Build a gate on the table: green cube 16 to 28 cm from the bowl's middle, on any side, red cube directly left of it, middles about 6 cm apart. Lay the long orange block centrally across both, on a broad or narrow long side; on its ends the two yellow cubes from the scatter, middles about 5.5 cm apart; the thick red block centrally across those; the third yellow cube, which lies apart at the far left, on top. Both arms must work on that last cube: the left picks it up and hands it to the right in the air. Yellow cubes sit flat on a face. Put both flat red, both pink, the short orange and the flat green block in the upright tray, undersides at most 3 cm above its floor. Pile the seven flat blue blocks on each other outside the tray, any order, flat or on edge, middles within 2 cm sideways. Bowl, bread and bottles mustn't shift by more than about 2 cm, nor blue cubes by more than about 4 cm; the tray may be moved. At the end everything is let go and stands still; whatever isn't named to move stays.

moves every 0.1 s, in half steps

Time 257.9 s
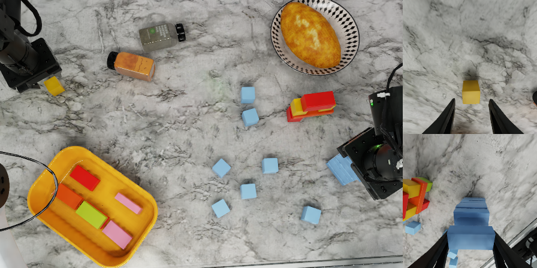C576 R572660277508599514553508416059 L413677328502600506586496552049

R503496498
hold
hold
hold
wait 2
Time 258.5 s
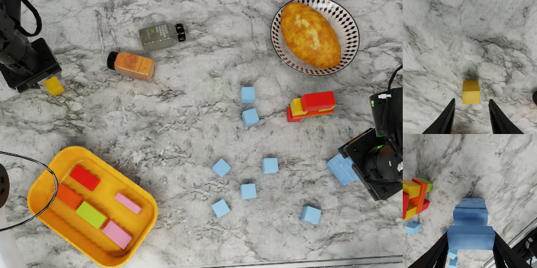C576 R572660277509599515553508416059 L413677328502600506586496552049

hold
hold
hold
R501502504498498504490 L500510497497498500500
R503506508496496508490 L501520494494498499500
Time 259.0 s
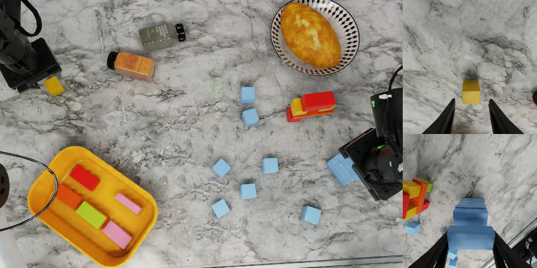C576 R572660277509599515553508416058 L413677328502600506586496552049

R505508511494496509490 L503530493492498499500
R505510514493496510490 L501540492490496500500
R500508514493494510490 L503546490489496498500
R496502515496494508490 L503546490489496498500
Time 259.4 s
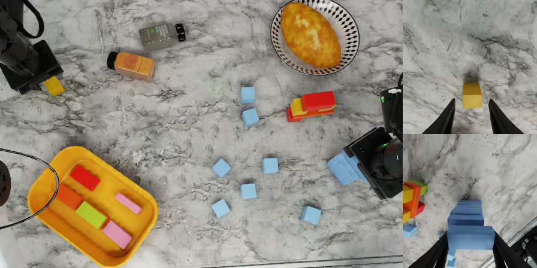C576 R575662277507599510553505416058 L413680328502600503585497552049

R492496516500496507490 L503542490489496498500
R490492517502496506490 L503538490490496500500
R492492516502498506490 L503534490492498499500
R492492516502498506490 L503528493494498499500
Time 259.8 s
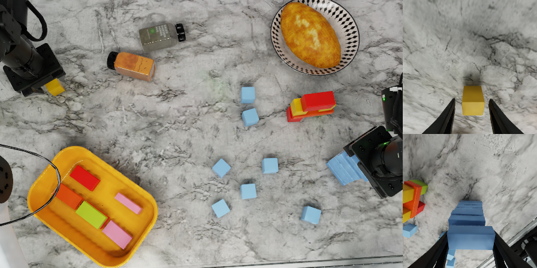C576 R575662278506599510554505416059 L413683327502600501585498553049

R492494513502498506490 L503524493494498499488
R492494513502498506490 L503522493494498499488
R492494513502498506490 L502520496494498499493
R492494513 L502520496
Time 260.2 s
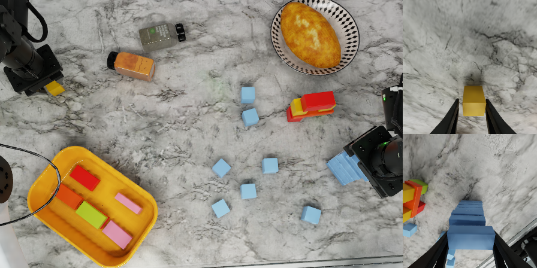C576 R575662278506599510555505416059 L413683327502600500585498553038

R492494513 L502520496
R492494513 L502518499
R492494513 L502518499497498500462
R494496512 L502518499497498500462
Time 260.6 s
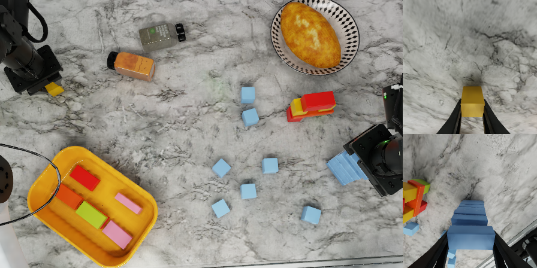C576 R574661278504599511555507417059 L413683327502600500585498553028

R496498508 L502518499497498500472
R498500504 L502518499497498500472
L502518496497498500472
L502510499
L502502499500500500490
L502490503503500500490
L501480509507500500490
L519456509514500495490
L535434512523502491490
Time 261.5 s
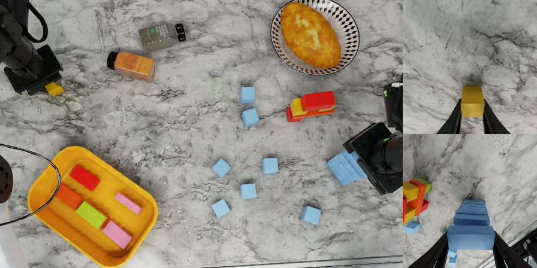C576 R574661279503599511555507417059 L413683327503600501584497553029

L561424503526504481490
L582418498527508473490
L591428496525510470490
L593442490522510469490
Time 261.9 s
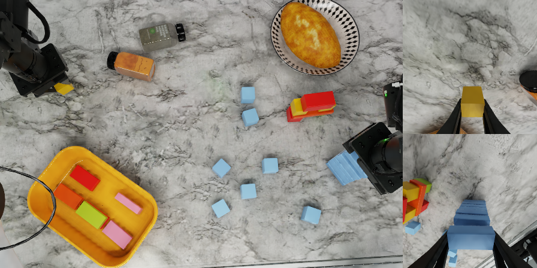C576 R574661279503599511555507417059 L422675325511599508585486550029

L592450484519510469490
L591448479519510469490
L593440482522510469490
L596436486522510469490
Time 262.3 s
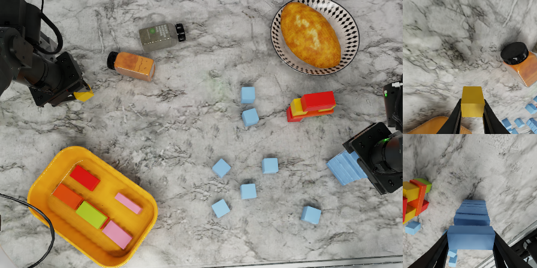C576 R574661279503599511555507417059 L436671319526596512585471545029

L596436486522510469490
L596440483521510468490
L595442478521510468490
L594442480521510468490
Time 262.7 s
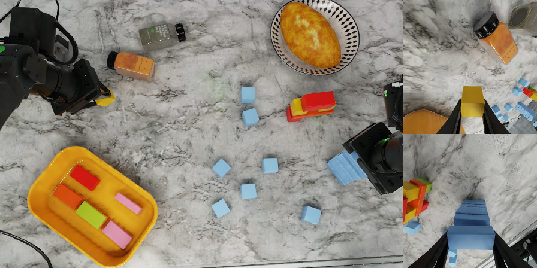C576 R574661279503599511555507417059 L447667314537591515583460539028

L594438484521510468490
L594436484523510466490
L594436484523510466490
L595438478520512466490
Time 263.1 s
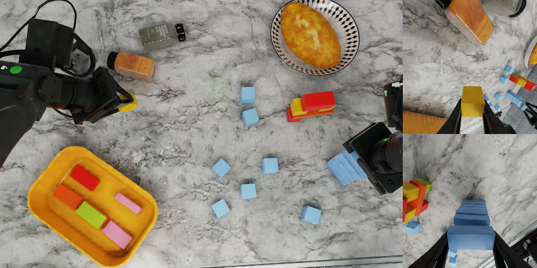C576 R574661279503599511555507417059 L462662309551584519578446532028

L595436478522512465490
L594436477520512466490
L593436475520510466490
L594432477522510465490
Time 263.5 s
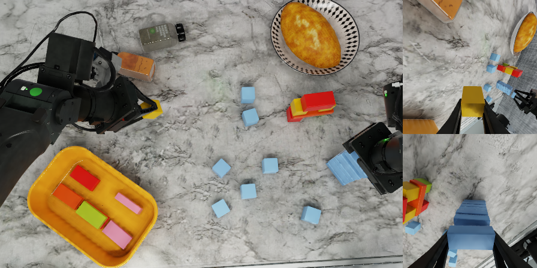C576 R574661279503599511555507417059 L475657304562576519572435525029

L592434478522510465490
L590434477520510466490
L582436483520510466490
L571438486519508469490
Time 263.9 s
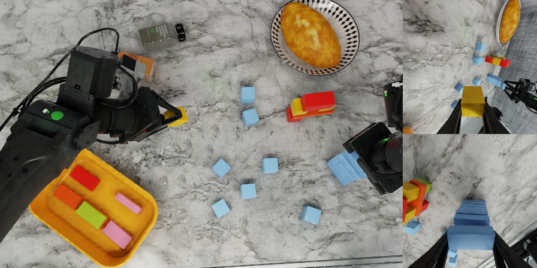C576 R574661279503599511555507417059 L487653299571568520565426519029

L561440488517508473490
L549444492518506477490
L541450492513506481490
L533458488510504483490
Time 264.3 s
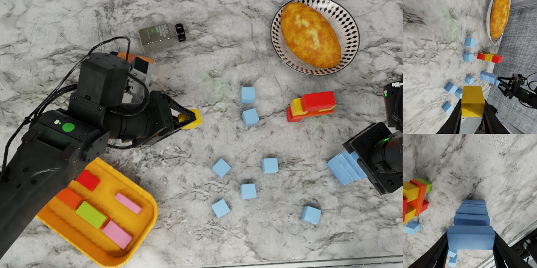C576 R574661279503599511555507417059 L493651297576562520560422517029

L528462487508504484490
L527466486508506487490
L525464487508506487490
L527462486510506486490
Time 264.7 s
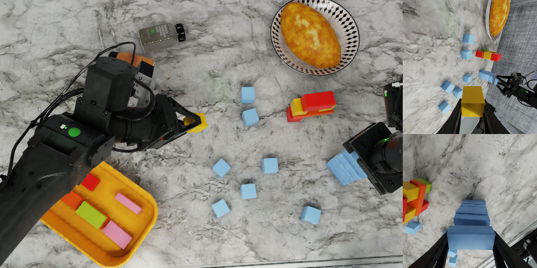C576 R574661279503599511555507417059 L495651295577561519559421518029

L527464486510506486490
L521464488509506489490
L518462494511506487490
L513462498512504489490
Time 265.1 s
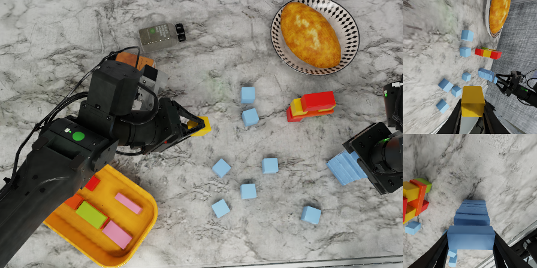C576 R574661279503599511555507417059 L497651294578561518558421518029

L513462498512504489490
L512464496512504489490
L512464496510504490490
L512466496510504490490
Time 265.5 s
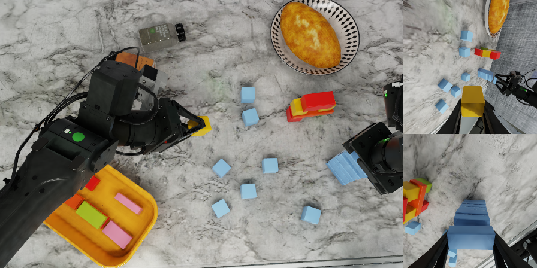C576 R574661279503599511555507417059 L497651294578560518557420518029

L510464497511506492490
L510464497511506492490
L510464497511506492490
L512464499511506492490
L510464497511506492490
L510464497511506492490
L510464497511506492490
L512464499511506492490
L510464497511506492490
L512466499511506492490
L512468499511504492490
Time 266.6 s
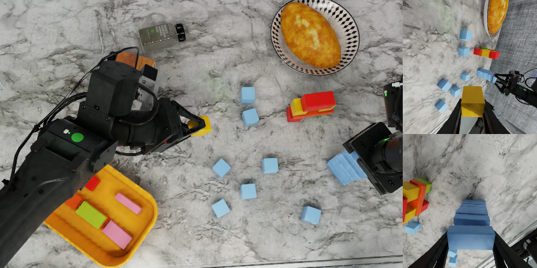C576 R574661279503599511555507417059 L497650293578560518557420518029

L512470499511504492490
L510470500511504492490
L510472500510504493490
L507474500510504493490
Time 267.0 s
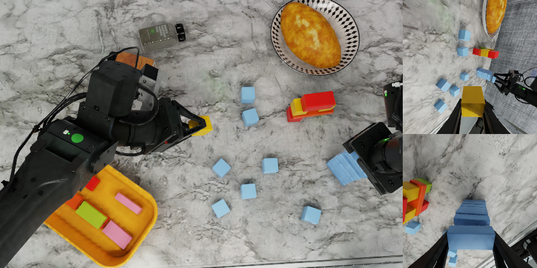C576 R574661279503599511555507417059 L497650293578559518557419517029

L507474500510504493490
L507474500510504493490
L507474500510504493490
R500506500497502500490 L507474500510504493490
R499514498493502500490 L507478500508504494490
R499518498492502499490 L506486501505502497490
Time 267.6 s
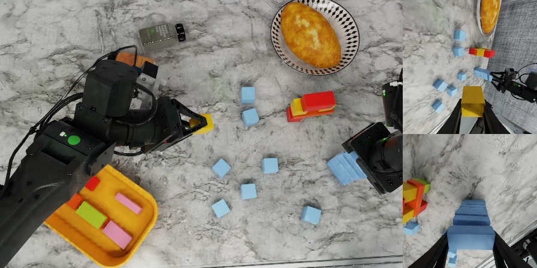C576 R574662279503599509555506417059 L497647293580557519555418515029

R499518498492502499490 L504496499
R499512498494502499490
R500510500
R500506500
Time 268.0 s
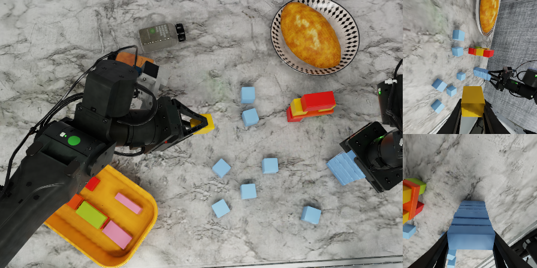C576 R574664279504600506555503417059 L498647293580556519555417514029

R499504498
R499504498497504500520
R499504498497504500520
R499504498497502500518
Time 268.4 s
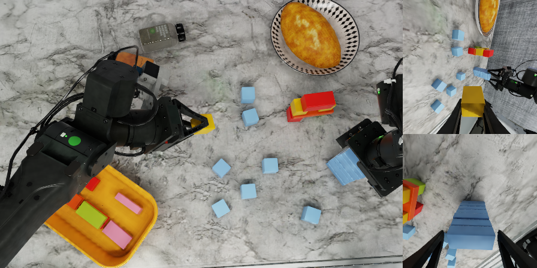C576 R574664279504600505555503416077 L498646293580556519555417514029

hold
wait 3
R500498500
R500490497504502499500
R501480494507502500500
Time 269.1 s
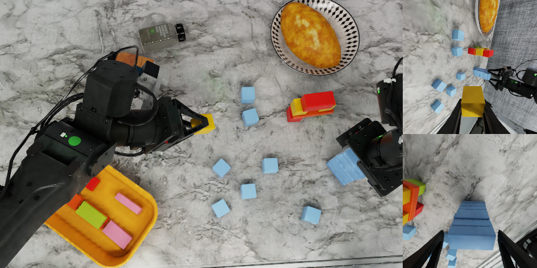C576 R574664279504600506554503416077 L498646293580556519555417514029

R501452484513502501500
R500426476518502502500
R476412487513502508500
R453412499503504515500
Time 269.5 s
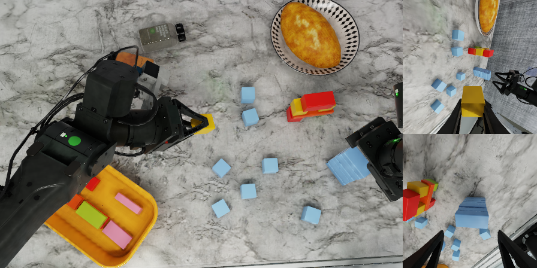C576 R573653279502599515553512416077 L498646293580556519555417514029

R431438513490508527500
R420466516478512535500
R415484509472516540479
R409484506472516540479
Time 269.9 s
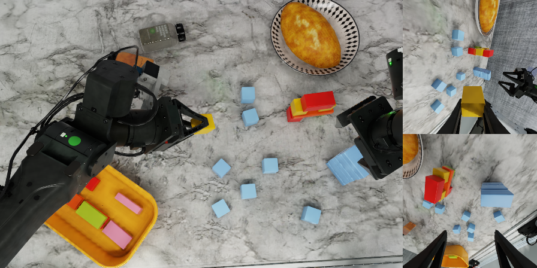C576 R561646285488599510548515413063 L498646293580556519555417513029

R421484500477514534489
R418480499478512535500
R417480501475514537500
R422482502477512534500
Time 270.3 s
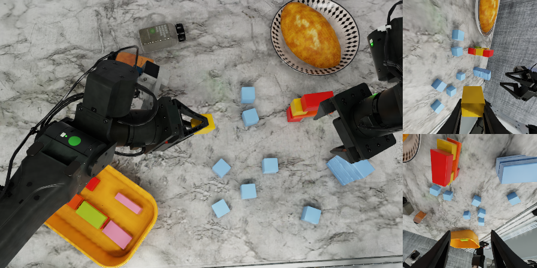C576 R551643288474597504541515410057 L498646293580556519555417513029

R416482503476512535500
R414480503474512536500
R421478503477510534500
R419478504476512535500
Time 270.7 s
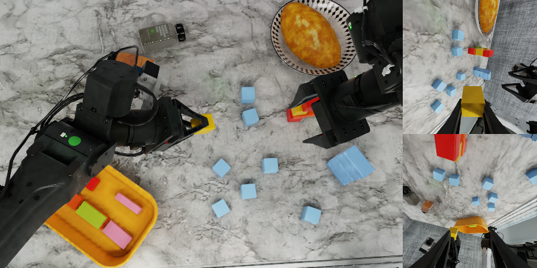C576 R538639292458591497533512407057 L498646293580556519555417513029

R415476505472512537500
R422478504474510533500
R417478505474510539500
R413476506471512543500
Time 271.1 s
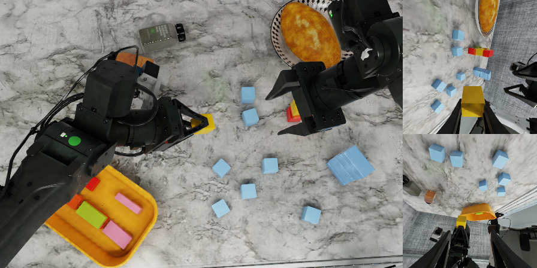C576 R527637295444582491527507404057 L498646293580556519555417513029

R429478504478510535500
R427486511486508532500
R431492513493506527500
R430496516496504525500
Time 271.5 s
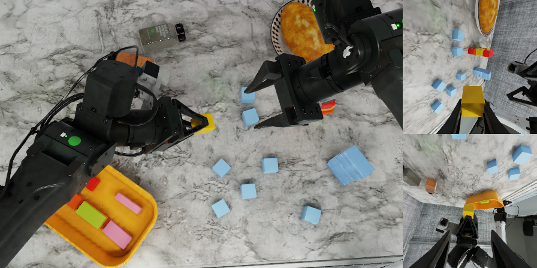C576 R518634297433573490522506403057 L498646293580556519555417514029

R442504515495504521500
R455516503492502513500
R467522492489502508500
R472526485488500504500
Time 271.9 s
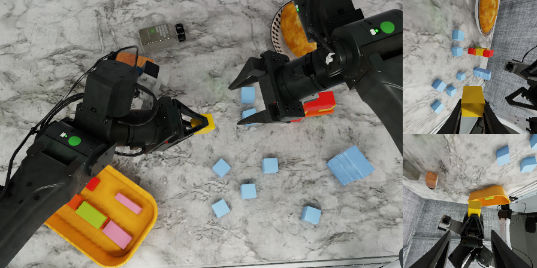C576 R512635298429570490520507402057 L498646293580556519555417514029

R477524485487500502500
R480522485490500503500
R481524484488500501500
R483526483488500501500
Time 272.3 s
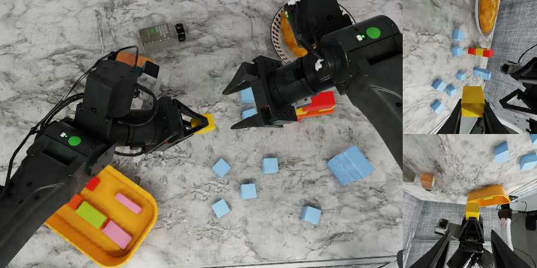C576 R510637297429570488520504402057 L498646293580556519555417514029

R483522483490500500500
R488520487491500501500
R492516489493498500500
R496512491494498502500
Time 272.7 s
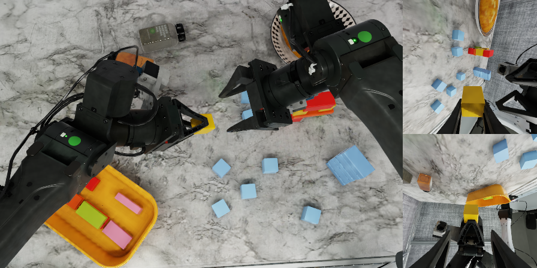C576 R508638296429570487520502402057 L498646293580556519555417514028

R496512491494498502500
R496510491494498502500
R496512491494498502500
R496510491494498502500
R496512491494498502500
R496512491494498502500
R496512491494498502500
R496512491494498502500
R496512491494498502500
R496510491
R495506494
R497502495
